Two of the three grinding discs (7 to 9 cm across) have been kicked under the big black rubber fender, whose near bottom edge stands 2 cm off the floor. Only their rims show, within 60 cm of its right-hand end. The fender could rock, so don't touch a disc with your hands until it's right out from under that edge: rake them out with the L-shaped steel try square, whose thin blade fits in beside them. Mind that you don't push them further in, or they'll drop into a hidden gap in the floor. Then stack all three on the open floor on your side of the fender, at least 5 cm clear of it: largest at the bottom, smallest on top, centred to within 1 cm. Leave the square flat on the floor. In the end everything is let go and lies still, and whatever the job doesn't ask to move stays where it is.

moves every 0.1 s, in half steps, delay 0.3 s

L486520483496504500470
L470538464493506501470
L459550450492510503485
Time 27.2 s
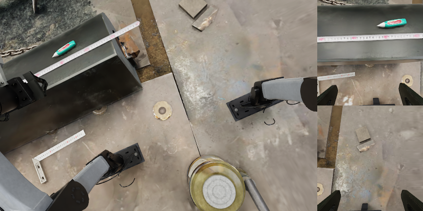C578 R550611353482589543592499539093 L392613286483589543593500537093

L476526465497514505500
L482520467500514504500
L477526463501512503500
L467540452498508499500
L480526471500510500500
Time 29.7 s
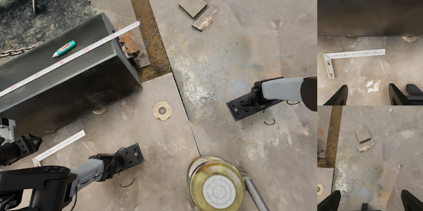C578 R550611353482589543592499539093 L359657244491597520592501540062

L474540460495502497500
L467542456494502499500
L460556444491500496500
L473540459493502497500
L468534459494502499500
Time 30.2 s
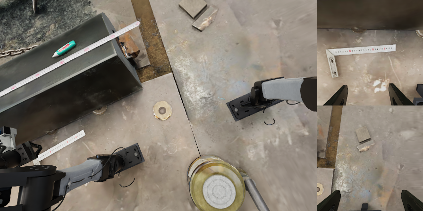C578 R550611353482589543592499539093 L352666236492598516591501541062

L457532454493502501500
L447544443491500500500
L456528458495502502500
L454524457494502504500
L445526453493502506500
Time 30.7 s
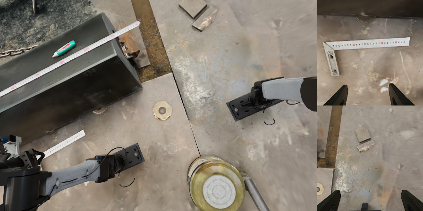C578 R550611353482589543592499539093 L347678227497599511590498543062

L437538440491500505500
L455528453492502503500
L455528453492502503500
L446530451492502503500
L440538444492500503500
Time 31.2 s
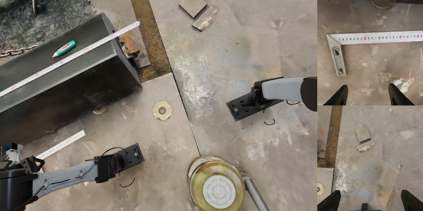C578 R550611353482589543592499539093 L340687218499600507590498544062

L457530454495500502500
L462522458494500504500
L459516464495502506500
L458516463495500506500
L467516467
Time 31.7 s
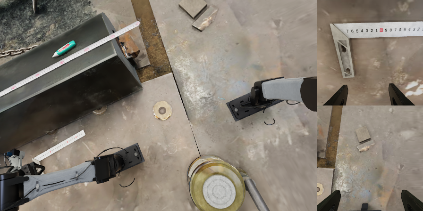C578 R550611353482589543592499539093 L334694211501600503589498545062

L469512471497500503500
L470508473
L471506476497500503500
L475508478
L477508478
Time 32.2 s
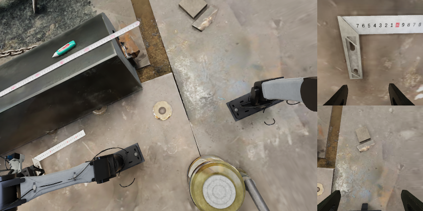C578 R550611353482589543592499539093 L330698206501600500589499546062

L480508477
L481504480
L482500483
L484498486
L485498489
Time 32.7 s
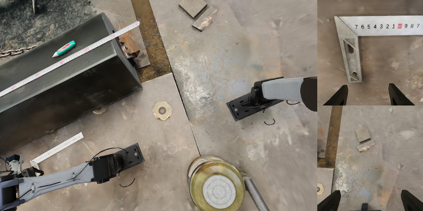C578 R550611353482589543592499539093 L328700204501600499589499546062

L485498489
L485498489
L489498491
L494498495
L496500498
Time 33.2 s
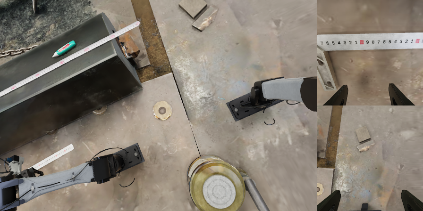C578 R550611353482589543592499539093 L327700203500600499589500546062

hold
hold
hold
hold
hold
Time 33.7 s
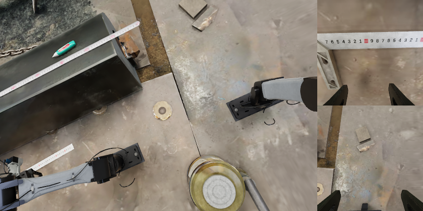C578 R550611353482589543592499539093 L326700203500600499589501545062

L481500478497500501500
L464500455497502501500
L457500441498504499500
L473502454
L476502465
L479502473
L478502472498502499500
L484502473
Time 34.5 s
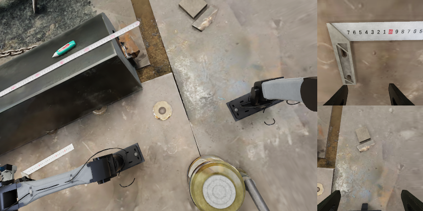C578 R550611353482589543592499539093 L319700193499600498589502545062

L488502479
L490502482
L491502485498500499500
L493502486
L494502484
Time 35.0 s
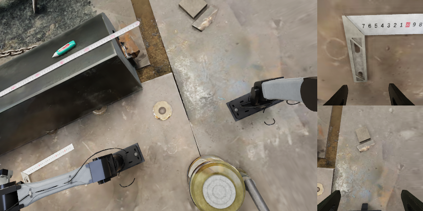C578 R550611353482589543592499539093 L314700188499600498589502545062

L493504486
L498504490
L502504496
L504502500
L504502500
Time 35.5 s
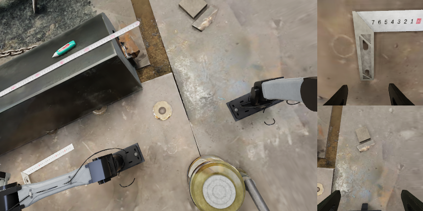C578 R550611353482589543592499539093 L312700186498600498589503545062

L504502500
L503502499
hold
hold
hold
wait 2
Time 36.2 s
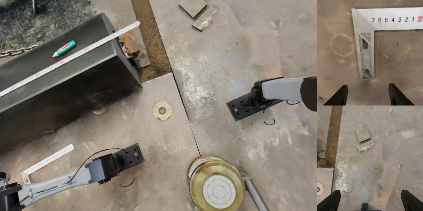C578 R550611353482589543592499539093 L312701185499600498589502545062

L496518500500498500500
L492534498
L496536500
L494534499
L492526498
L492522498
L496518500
